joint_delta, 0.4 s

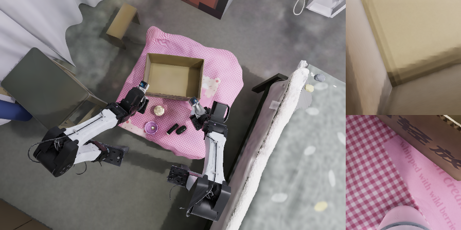R joints 0 87 51 -33 -24 -46, 320 -163 79, 31 40 -86, 77 -64 -2, 50. L joints -23 86 39 -12 -7 -11, 321 114 48, 52 -9 -85, -18 -98 0, 44. Camera 154 -94 930, 15 4 -99, 29 -96 0

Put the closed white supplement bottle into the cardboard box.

R557495759250563562459 L504499483519507513501
